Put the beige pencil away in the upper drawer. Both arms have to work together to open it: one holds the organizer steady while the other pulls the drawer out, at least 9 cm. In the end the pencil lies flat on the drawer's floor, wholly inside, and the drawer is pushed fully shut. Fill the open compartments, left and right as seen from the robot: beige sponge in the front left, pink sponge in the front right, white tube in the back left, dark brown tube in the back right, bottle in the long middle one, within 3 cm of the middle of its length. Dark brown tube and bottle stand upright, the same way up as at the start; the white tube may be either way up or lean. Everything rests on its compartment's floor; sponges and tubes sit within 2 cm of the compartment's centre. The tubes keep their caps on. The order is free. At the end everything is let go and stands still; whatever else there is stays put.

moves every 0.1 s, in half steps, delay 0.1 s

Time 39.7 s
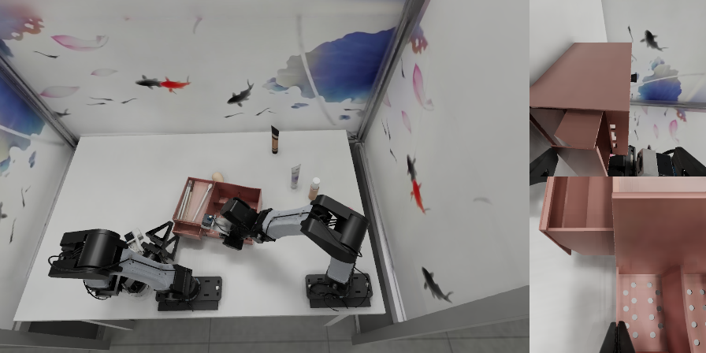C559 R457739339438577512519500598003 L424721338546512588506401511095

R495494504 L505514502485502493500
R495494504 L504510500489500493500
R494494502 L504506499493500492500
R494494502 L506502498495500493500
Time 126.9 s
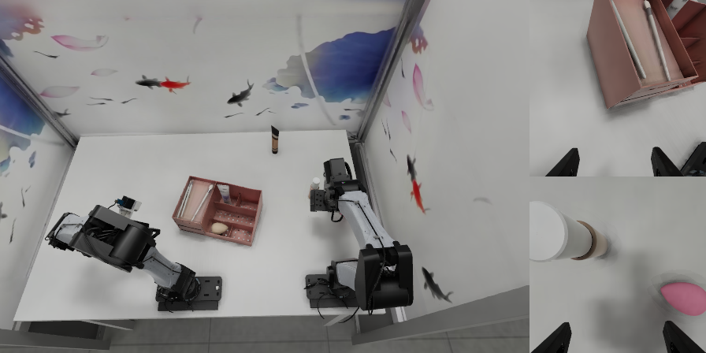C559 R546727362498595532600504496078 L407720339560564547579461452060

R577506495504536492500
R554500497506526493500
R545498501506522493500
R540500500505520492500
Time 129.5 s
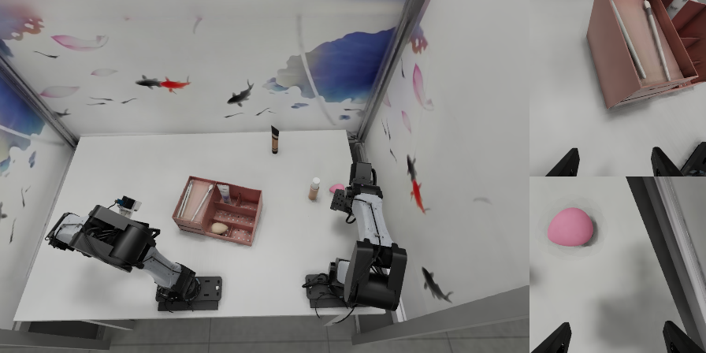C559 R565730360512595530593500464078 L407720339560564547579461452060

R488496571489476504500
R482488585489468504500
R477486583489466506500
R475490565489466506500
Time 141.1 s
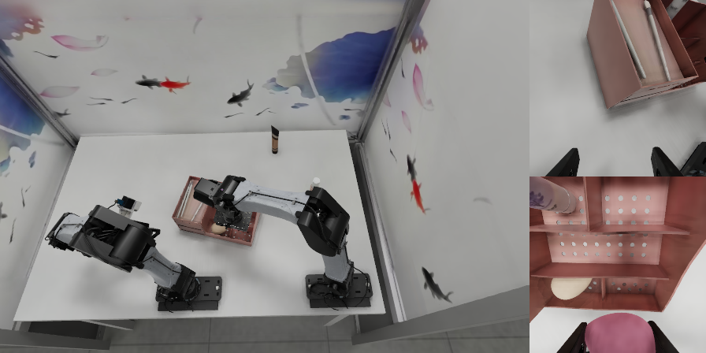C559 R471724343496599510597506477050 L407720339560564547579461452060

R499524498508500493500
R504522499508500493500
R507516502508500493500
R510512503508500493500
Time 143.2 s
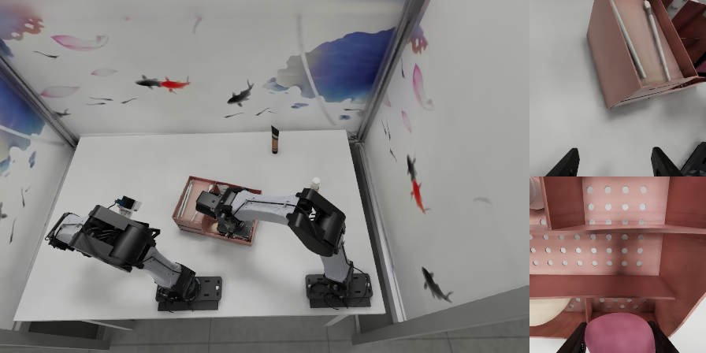C559 R473735342501599513597502477050 L407720339560564547579461452060

R493510505502500506500
R495514504
R499516503
R497516503
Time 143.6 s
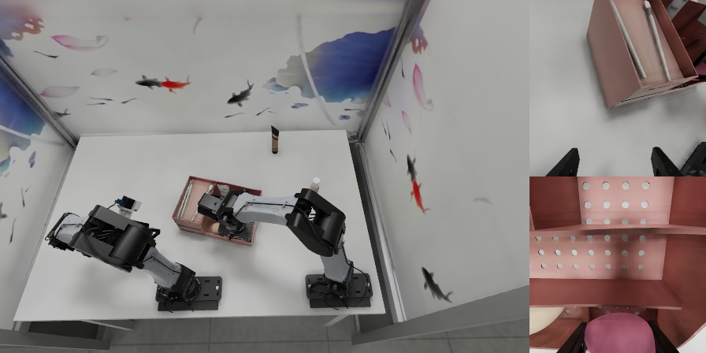C559 R473737342500599514597504477050 L407720339560564547579461452060

R495516504
R497510503
R497504503
R497500503
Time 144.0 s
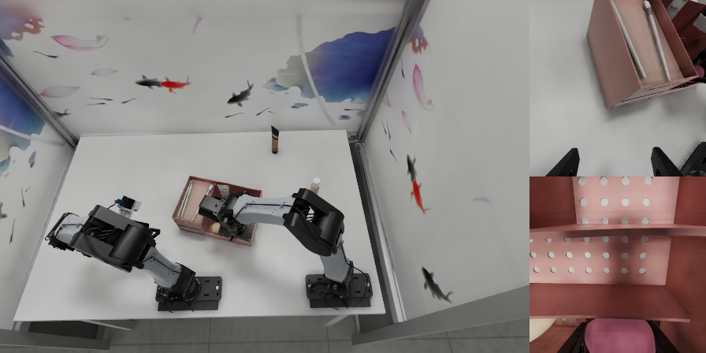C559 R473740342499599514597504477050 L407720339560564547579461452060

R497498503
R499498503499500503514
R499498503498500501511
R501498502500500500506
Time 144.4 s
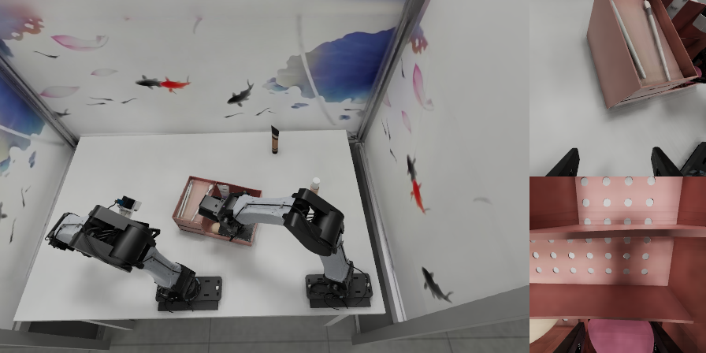C559 R473740342499599514597505477058 L407720339560564547579461452060

hold
hold
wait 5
R496488501
R494478502
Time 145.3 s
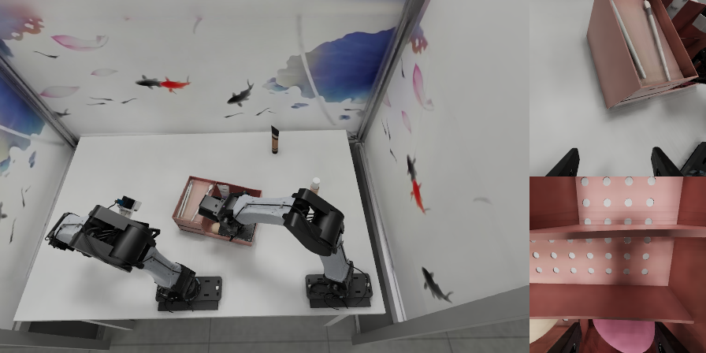C559 R473740342499599514597504477061 L407720339560564547579461452060

R491456503
R491438503
R497414510501498504500
R507396514501494504500
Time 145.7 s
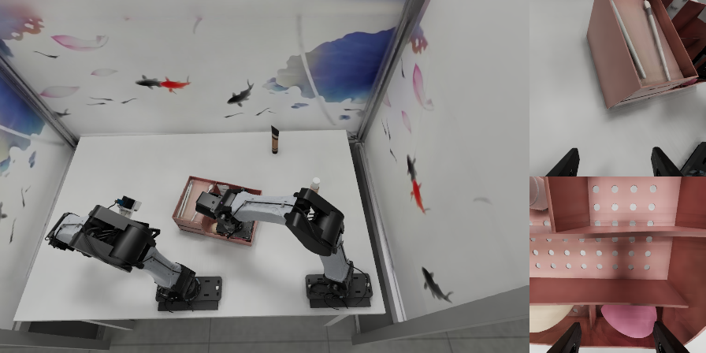C559 R471735343499599514597504477061 L407720339560564547579461452060

R524382542503482509495
R536376570507472514495
R546380590508462516492
R545386592511454517495
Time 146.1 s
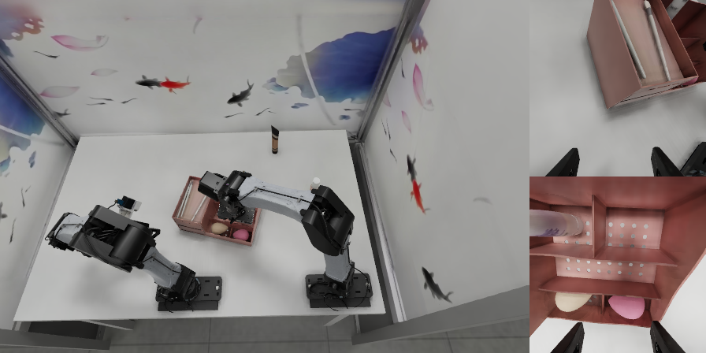C559 R474720352494598517598509483055 L407720339560564547579461452060

R537390589511448517493
R533390584511444519495
R527388586512442521493
R525388587510440522495
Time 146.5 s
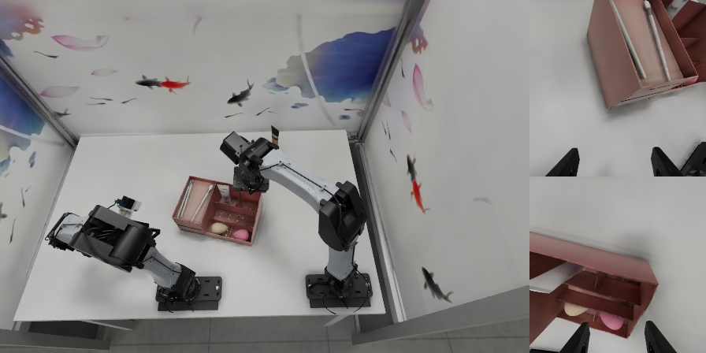C559 R483704369484597520599516502046 L407720339560564547579461452060

R520414578511444517493
R517448568509446514495
R514476555505450509500
R512490557510450509500
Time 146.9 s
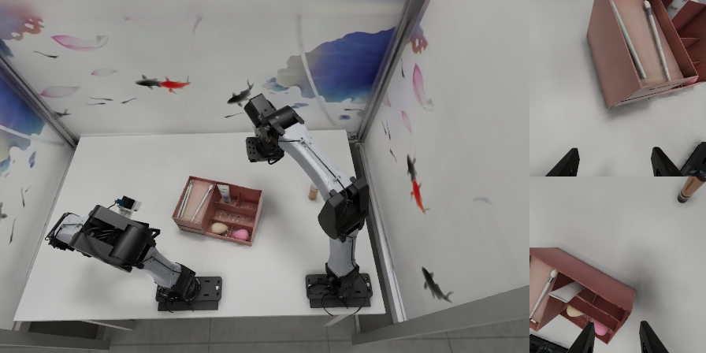C559 R489690385473593523595522524039 L407720339560564547579461452060

R511494566515452512500
R515498563517458513500
R510506569524460513500
R506512574528460513500
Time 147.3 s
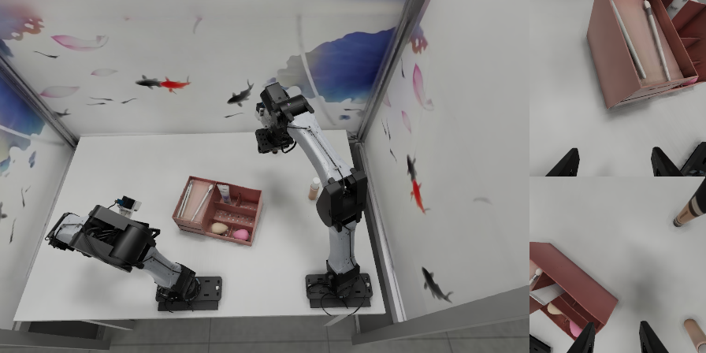C559 R495692394468592521588521542039 L407720339560564547579461452060

R505516577530462512500
R506530581529462511500
R507536583529462511500
R505536583529462511500
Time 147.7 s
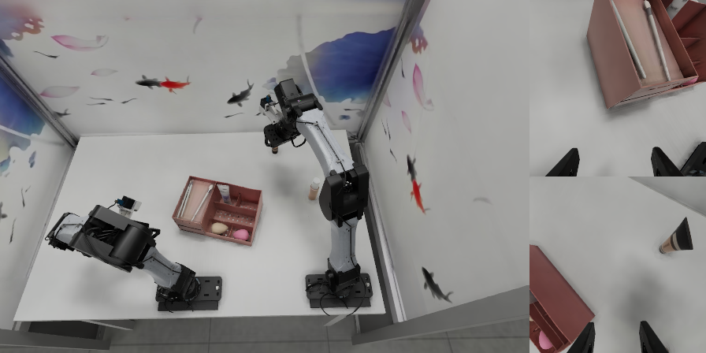C559 R500696405463589525581517557039 L407720339560564547579461452060

R504532586530462512500
R504530586532462512500
R502526580530464512500
R495510562526470512500
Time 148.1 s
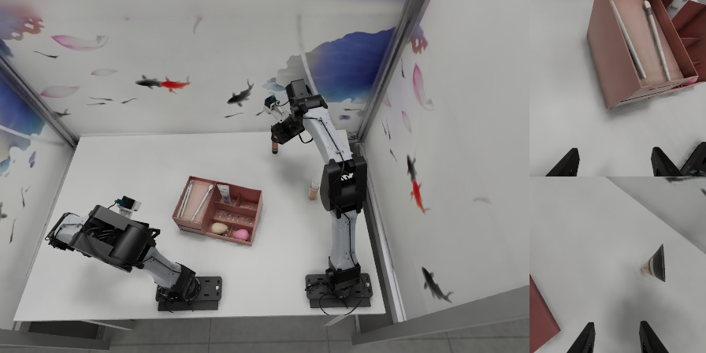C559 R505704416459587528571512569039 L407720339560564547579461452060

R490498555526474512500
R489488551526476514500
R489488551524478514500
R492492548522482513500
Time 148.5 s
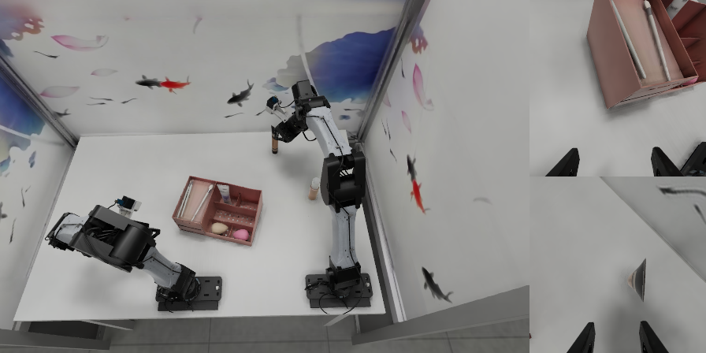C559 R507708422455584530563507577039 L407720339560564547579461452060

R492494543517484513500
R490492536515486512500
R486488533515486512500
R488488530515488512500
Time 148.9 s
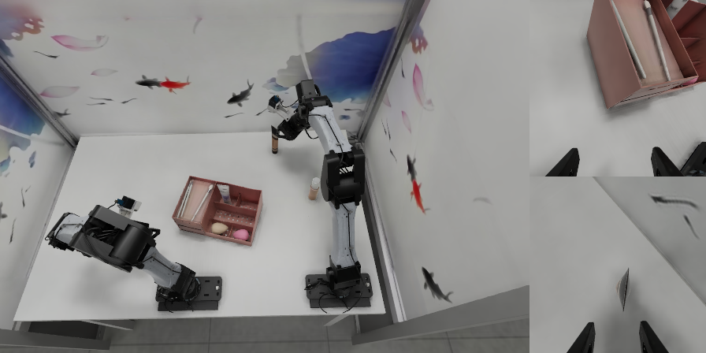C559 R509710427453582531559504581039 L407720339560564547579461452060

R489488529515488512500
R491490529513490512500
R488488526510492511500
R486484520510494511500
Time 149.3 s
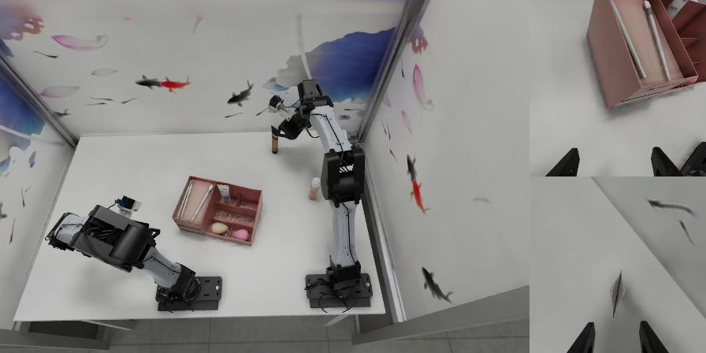C559 R509711429451581532556502583039 L407720339560564547579461452060

R483482517509494512500
R484482514509494512500
R484482514508494510500
R486482514508494510500
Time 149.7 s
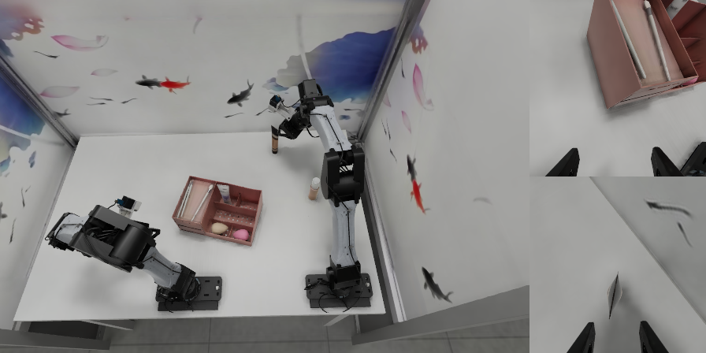C559 R509711430451581532556501583039 L407720339560564547579461452060

R488486513505496509500
R492492507505498507500
R495498504
hold
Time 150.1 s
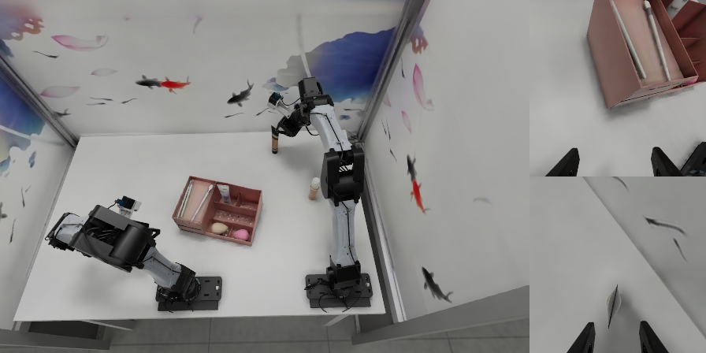C559 R507709431447578534554500584039 L407720339560564547579461452060

R501504497
R502506495
R502508495
R502506495
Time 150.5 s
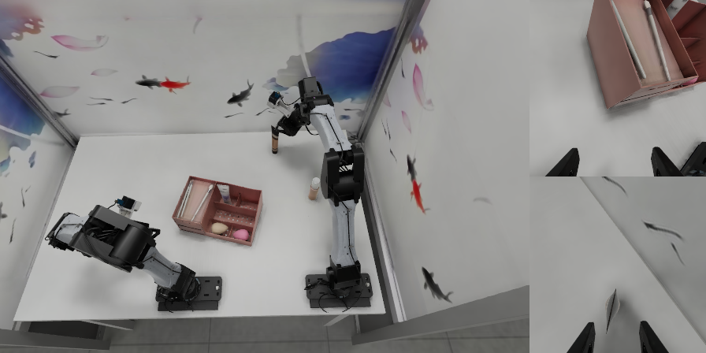C559 R507709432446577534554500584039 L407720339560564547579461452060

R503502497
hold
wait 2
R498504501500508500500
R492512503500516500500
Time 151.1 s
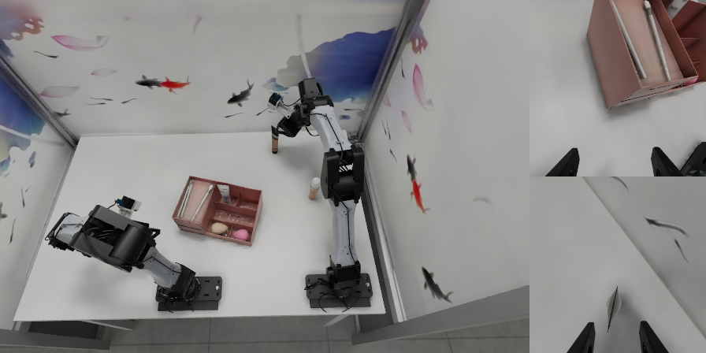C559 R507710431446577534554501584039 L407720339560564547579461452060

R487518505500528500500
R483508511506536498500
R476490517512532498500
R477474525517528500500
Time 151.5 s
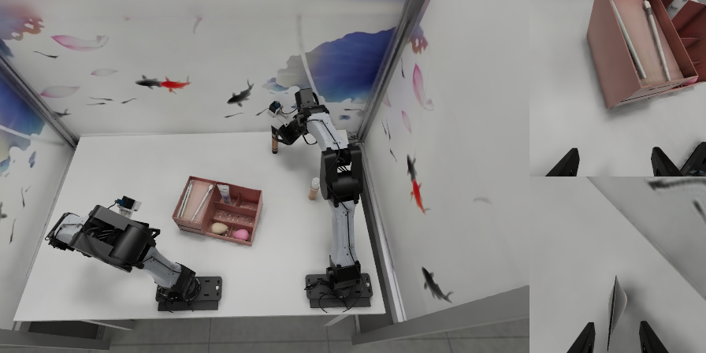C559 R507721429451581533563506577039 L407720339560564547579461452060

R485468529517522500500
R494466525515518501500
R495468521513512500500
R491474516513508500500
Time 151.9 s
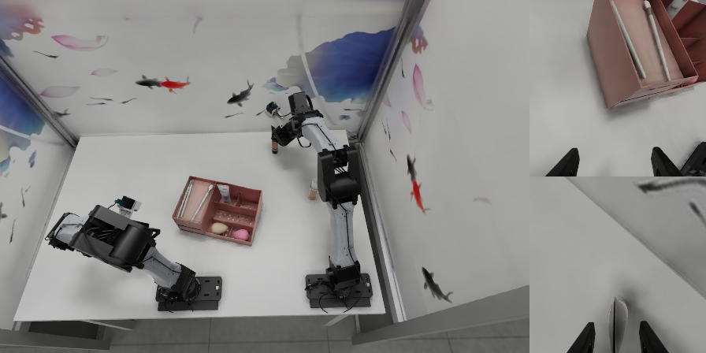C559 R505722432455580540570504571039 L407720339560564547579461452060

R488480513510504498500
R487486511508502499500
R488488513508502499500
R491488512508502499500
